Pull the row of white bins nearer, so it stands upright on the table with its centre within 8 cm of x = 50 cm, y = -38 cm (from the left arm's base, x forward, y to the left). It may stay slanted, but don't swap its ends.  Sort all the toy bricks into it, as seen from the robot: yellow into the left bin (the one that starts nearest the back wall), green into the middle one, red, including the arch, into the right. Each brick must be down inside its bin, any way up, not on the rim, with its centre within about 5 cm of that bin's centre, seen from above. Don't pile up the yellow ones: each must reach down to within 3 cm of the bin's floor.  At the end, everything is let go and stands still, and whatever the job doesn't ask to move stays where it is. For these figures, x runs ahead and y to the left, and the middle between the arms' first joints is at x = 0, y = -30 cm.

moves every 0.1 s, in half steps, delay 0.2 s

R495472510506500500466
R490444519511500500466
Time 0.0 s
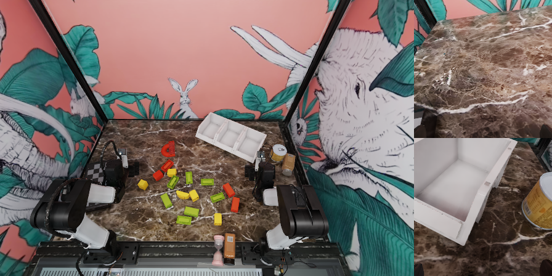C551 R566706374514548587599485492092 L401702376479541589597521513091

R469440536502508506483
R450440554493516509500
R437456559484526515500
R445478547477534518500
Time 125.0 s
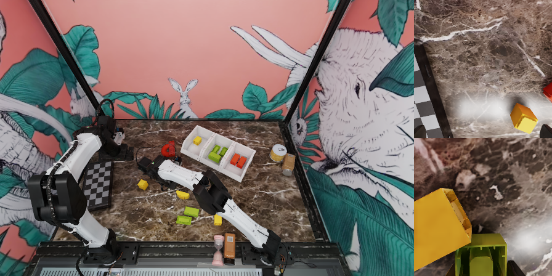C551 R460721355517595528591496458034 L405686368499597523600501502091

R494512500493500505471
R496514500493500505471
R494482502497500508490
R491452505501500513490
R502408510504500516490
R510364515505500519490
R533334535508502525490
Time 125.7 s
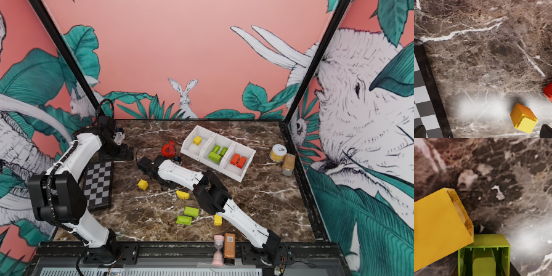C551 R460721355517595528591496459031 L405686368499597523600501502091

R528358534507502523490
R543366545507502523490
R551406544505500518490
R560428545502500516490
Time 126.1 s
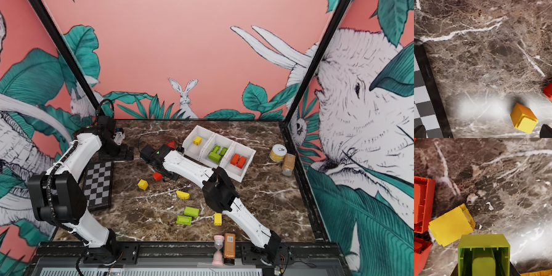C551 R464703360509594532591505458031 L405686368499597523600501502091

R562434549503500518490
R537440541503498520490
R531442546506496521490
R532448550507496523490
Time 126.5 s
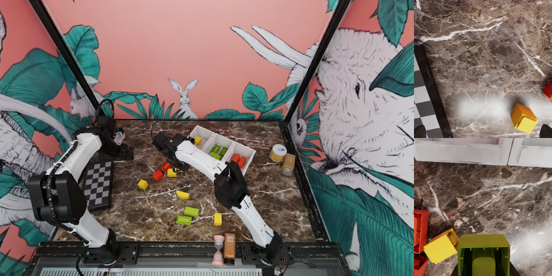C551 R475695367509594531589506455031 L405686368499597523600501502091

R546452557507496523490
R533452547508498521490
R536454555511498522490
R537462557509496522490
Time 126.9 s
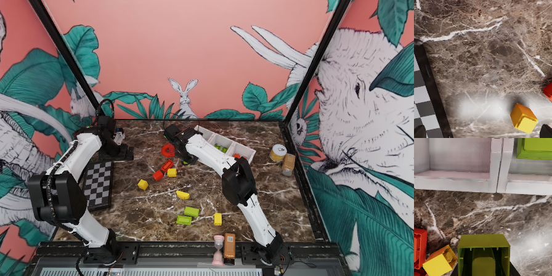C551 R483693374506595531588510454031 L405686368499597523600501502091

R543468561509496524490
R530466551509496522490
R532470556511496522490
R531474557511494522490
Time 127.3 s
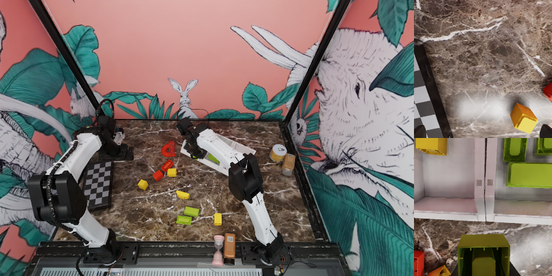C551 R492694382503595531587513453031 L405686368499597523600501502091

R539480562509494522490
R526476550511494522490
R533474558512496521490
R529476558512496521490
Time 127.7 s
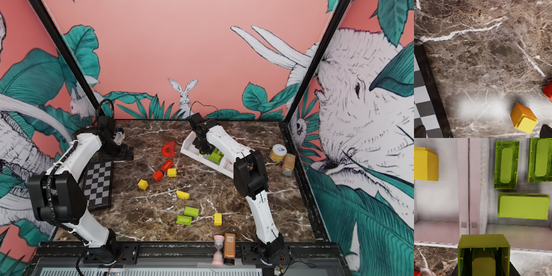C551 R501696390499595531586517451031 L405686368499597523600501502091

R529472559513494523490
R526474556512494521490
R515476545512494519490
R505482541510494515490
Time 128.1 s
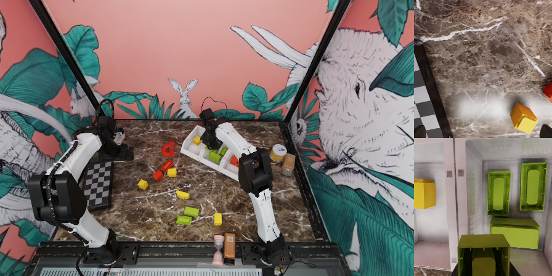C551 R508696396495594533585521451031 L405686368499597523600501502091

R497486537510494515490
R497488537509494513490
R500490539509496513490
R502488540509498513490
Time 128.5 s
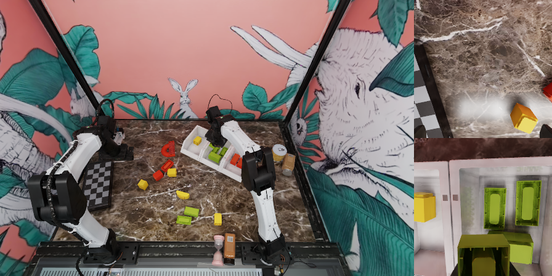C551 R511696400492594533584524452031 L405686368499597523600501502091

R502488538509498513490
R499486537509496513490
R499486537511496513490
R495484532511496511490
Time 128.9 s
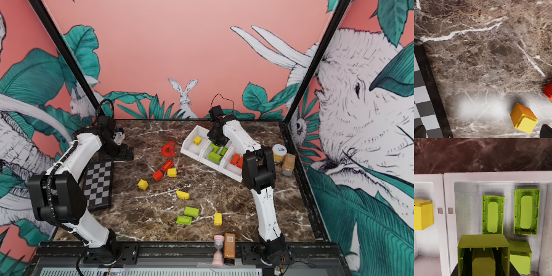C551 R513697402491594533584525451031 L405686368499597523600501502091

R492482529511496511490
R489482526509496512490
R488482524509496512490
R490482523509496512490
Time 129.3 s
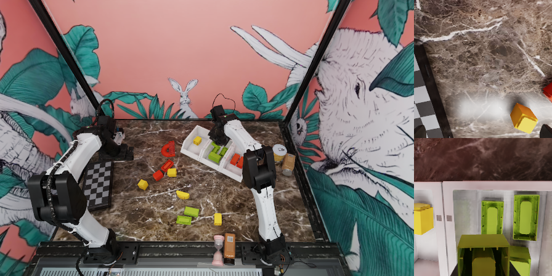C551 R514698403491594533584526452031 L405686368499597523600501502091

R492484523508498510490
R492484523508498510490
R492484523508498510490
R493484522508498510490
R493482520508498510490
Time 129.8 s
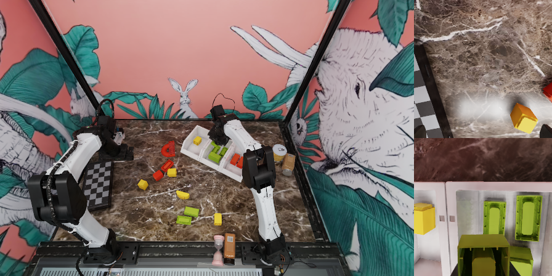C551 R514698403490594534584526452031 L405686368499597523600501502091

R493482520508498510490
R493482520508498510490
R493482520508498510490
R493482520508498510490
R493484520508498510490
R494486517507498508490
R495492510506498504490
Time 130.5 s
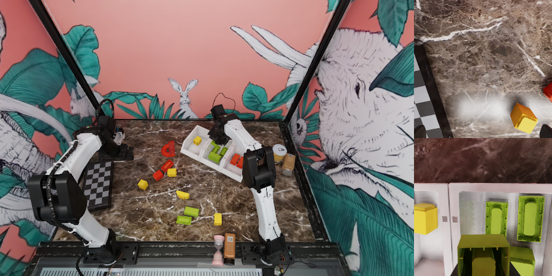C551 R514697404488593534583528453031 L405686368499597523600501502091

R496494506
R495494504
R496496501
R498496501
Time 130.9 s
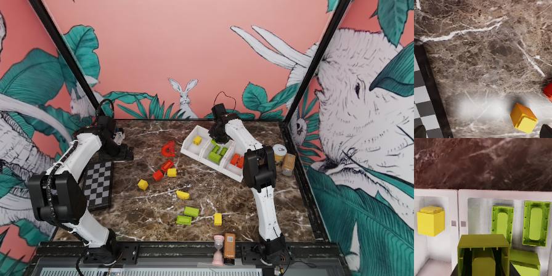C551 R513696406486592536583531453031 L405686368499597523600501502091

R498496501
R498496501
R498496501
R498496501
R503526501493500498490
R508558503488500496490
R510562503485500495490
R511578496481500495490
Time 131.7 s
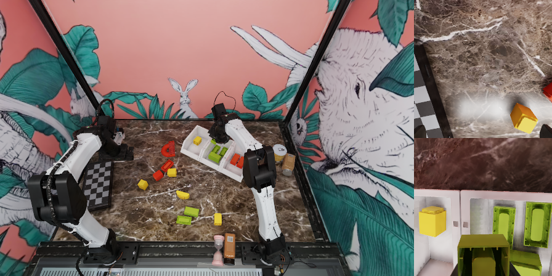C551 R513697407486592536583531454031 L405686368499597523600501502091

R510576492481500495490
R507564491483500496490
R506556487485500495490
R506536487488500496514
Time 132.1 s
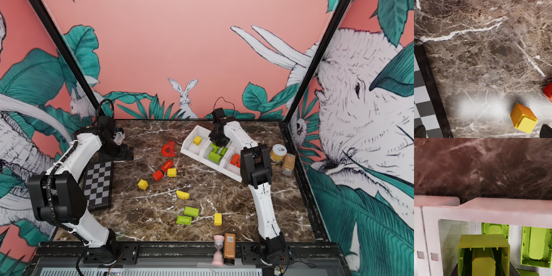C551 R514708407488595529584525452031 L405686368499597523600501502091

R505520490492500497511
R505510492495500498510
R503508492
R505508492495500498500
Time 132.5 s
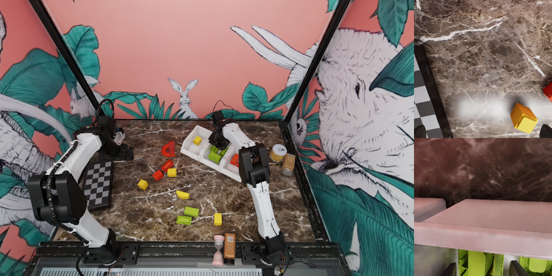C551 R515713406489596526584523451042 L405686368499597523600501502091

R503508492
R503466497503500501500
R501426502512500504500
R501404502515500505500
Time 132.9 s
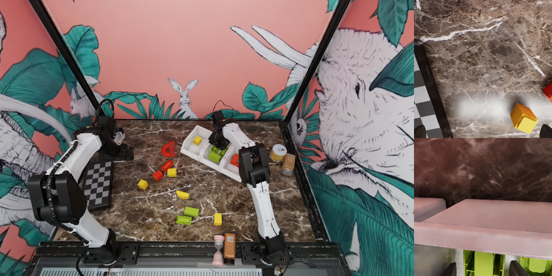C551 R515713406489596526584523451042 L405686368499597523600501502091

R500382504520500507500
R489378472519498505500
R477384440519496504500
R469420413511494500500
R460454408507494497500
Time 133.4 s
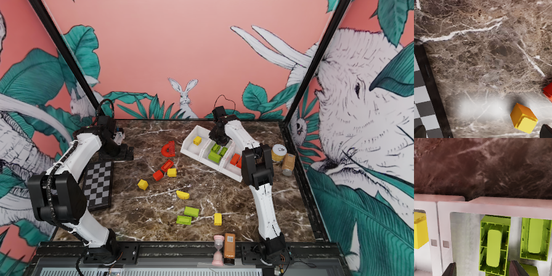C551 R515699404486593534584529453041 L405686368499597523600501502091

R458482413505494496500
R474496439
R481494441505500496500
R480486437507500495500
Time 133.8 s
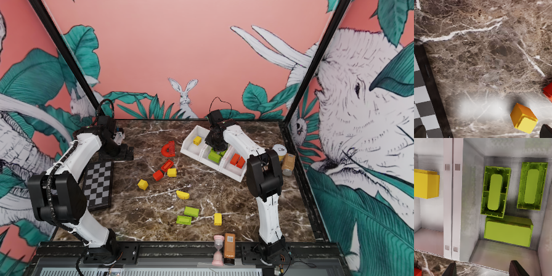C551 R509695391485593533587528459041 L405686368499597523600501502091

R473484420507496495500
R474476439509498496500
R477480440509498496540
R480488437507500495540
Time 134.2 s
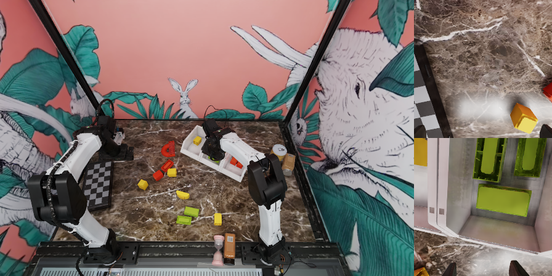C551 R505697380486594532589526463041 L405686368499597523600501502091

R481496422504498494527
R482492436504498494507
R482490436507498495500
R483492434506498493500
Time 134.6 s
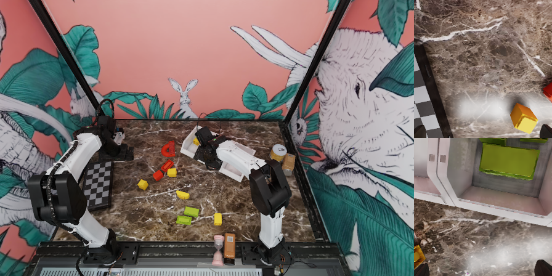C551 R500697370487594532591524467085 L405686368499597523600501502091

R481498417505498492500
R484494436504498494500
R486496437504500494500
R487498434504500494500
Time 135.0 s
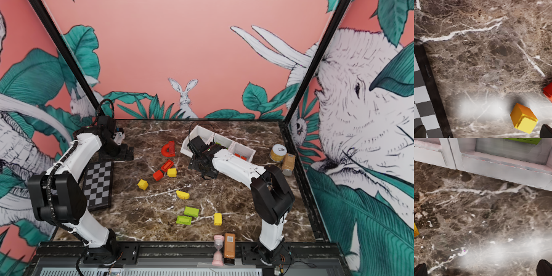C551 R495698358488594532594521473087 L405686368499597523600501502091

R487502421503498492500
R489498433503498492500
R490500435503500492500
R494504434505500490500
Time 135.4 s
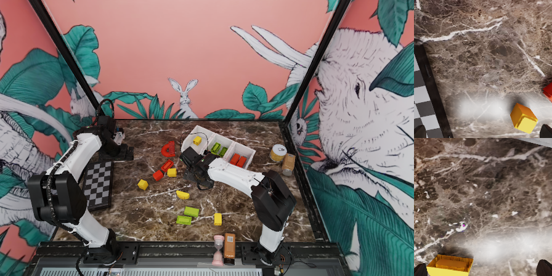C551 R490699348489594531596519478087 L405686368499597523600501502091

R494510417504498488500
R497506432502500489500
R500504434503502490500
R500502434505502490500
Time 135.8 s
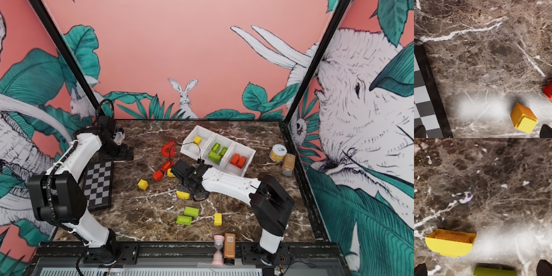C551 R485701337490595531597516483087 L405686368499597523600501502091

R498506422504500488500
R502504433502500489500
R503506437502502489500
R502508439504504488500
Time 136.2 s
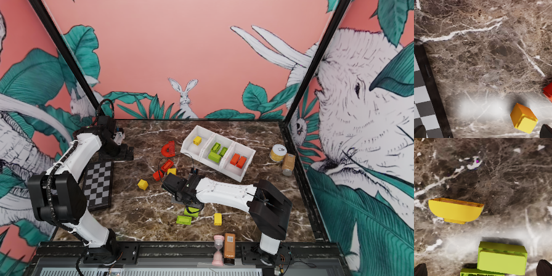C551 R479702324489595531598515489087 L405686368499597523600501502091

R500508438505502490500
R498510439505500490500
R506508466505504490500
R512512476504506488500
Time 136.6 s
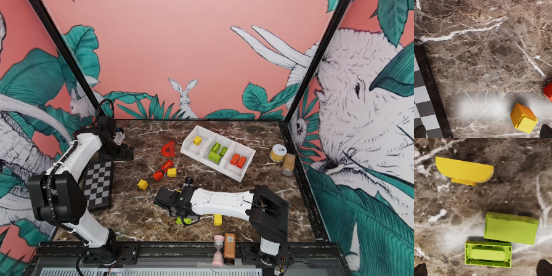C551 R477703316489595531599514491087 L405686368499597523600501502091

R512514480504506488500
R508514477505504490500
R509512479505504490500
R511508483505504492500
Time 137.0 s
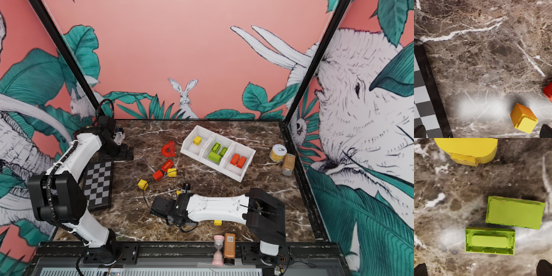C551 R476705311491595530599512492087 L405686368499597523600501502091

R511508485505504492500
R509508486505504492500
R511510485505502490500
R511510489505502490500
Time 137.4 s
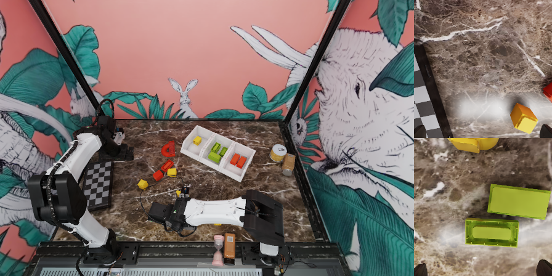C551 R475706307492595530599511492087 L405686368499597523600501502091

R513504495505504492500
R513500499506504493500
R513498501506504493500
R513498501506504493500
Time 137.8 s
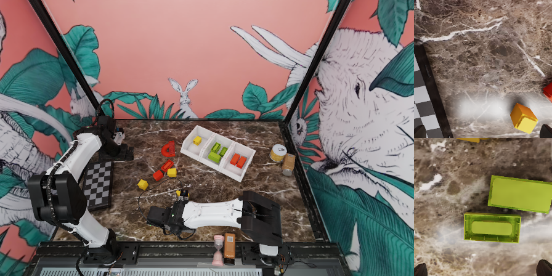C551 R474707306493595530599510492087 L405686368499597523600501502091

R513498499506504493500
R513498499506502493500
R513498499506502493500
R513498501506502493500
R513498501506502493500
R513498501506502493500
R513500501506502493500
R513500501506502493500
R513500499506502493500
R513500499504502494500
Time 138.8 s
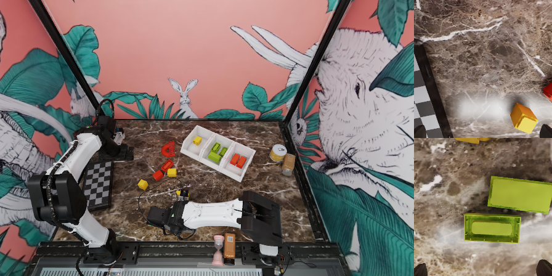C551 R474707306493595531599510492087 L405686368499597523600501502091

R513500499504502494500
R513500499504502494500
R513500499504502494500
R511500500502502495500
R511500500502502495500
R511500500502502495500
R511500500502502495500
R511500500502502495500
R511500500502502495500
R510500498502502495500
R508500499
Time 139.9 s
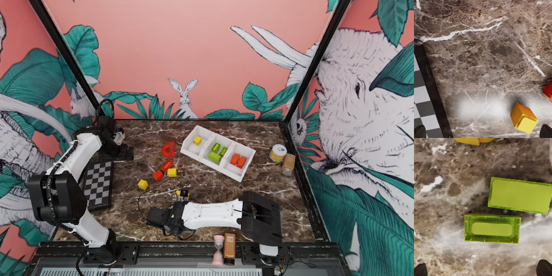C551 R475707306493595532599510492087 L405686368499597523600501502091

R504500499
hold
hold
hold
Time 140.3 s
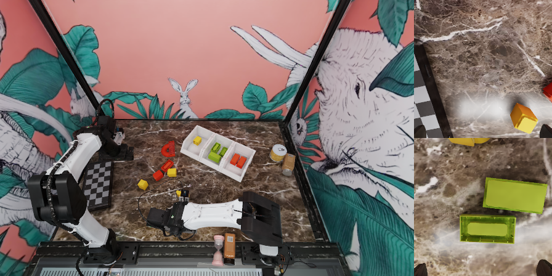C551 R475707306495594532599509491087 L405686368499597523600501502091

R502528512500502494500
R504556522499504487500
R506574528498504484500
R505574530497502486500
R501552530497502493500
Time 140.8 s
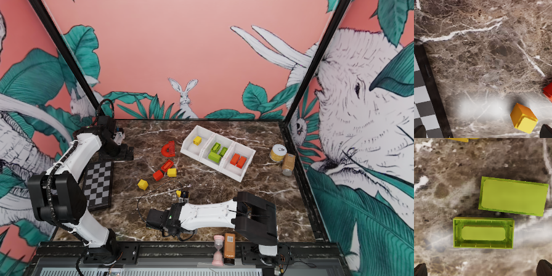C551 R477712306500595532600503491087 L405686368499597523600501502091

R497534525
R496522517499498498500
R495516510
R499514509499498498460
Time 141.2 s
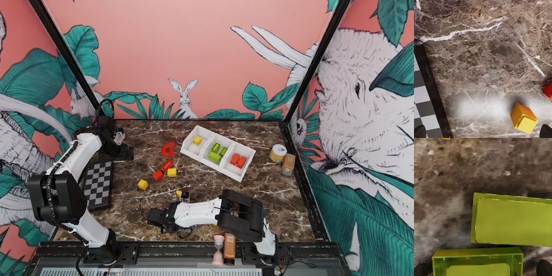C551 R477721310506595531599497489087 L405686368499597523600501502091

R503514507499498498460
R507514506499498496460
R508512505499498496460
R508512505499498496460
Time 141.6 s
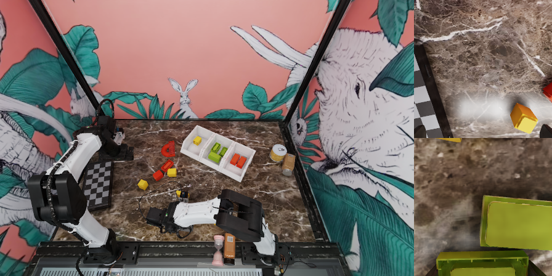C551 R476721310505595531599498489062 L405686368499597523600501502091

R508512505499498496460
R501482502499498503490
R495452498500496506490
R506412515498492507490
R517374532498488507490
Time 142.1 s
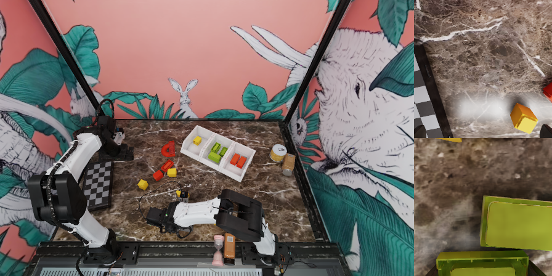C551 R476721310505595531599498489062 L405686368499597523600501502091

R529374553498482505490
R541398561496476500490
R551432560492470490490
R540460538489472489490
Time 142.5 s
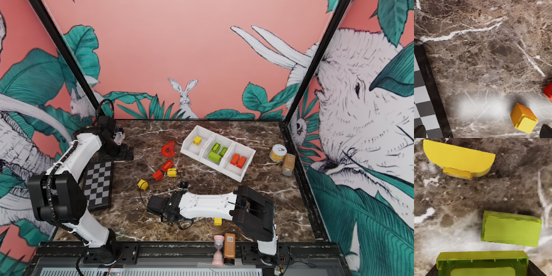C551 R478704319500594533600502494062 L405686368499597523600501502091

R535464540488468492490
R531462548490464495490
R535458562490462497490
R526460550494468500490
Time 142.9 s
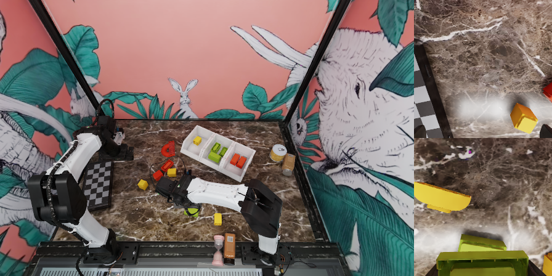C551 R484702326505595530600494504062 L405686368499597523600501502091

R523458549494466502490
R524458551493462503490
R528456562493460503490
R523460553495468504490
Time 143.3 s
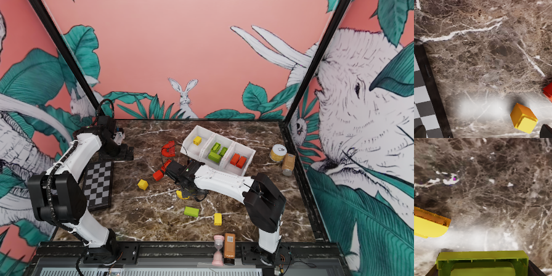C551 R490699336506596526598490517062 L405686368499597523600501502091

R522466552495464504490
R524472551493460503490
R528474562493458503490
R522482552493466503490
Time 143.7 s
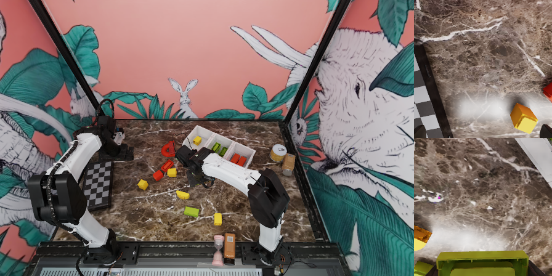C551 R496694348503597525594489532062 L405686368499597523600501502091

R522492552492464501490
R522494552489460500490
R525492563490456502490
R522492552493466503490
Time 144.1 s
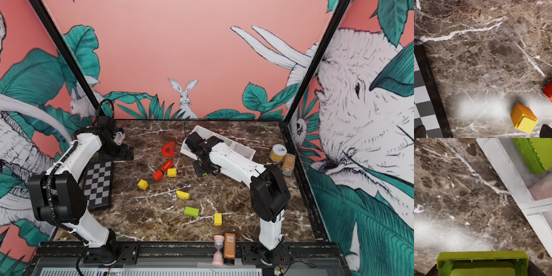C551 R502693358501597522588489545062 L405686368499597523600501502091

R523494549493464503490
R522496552493462503490
R523496566493458505490
R519498550493466505490
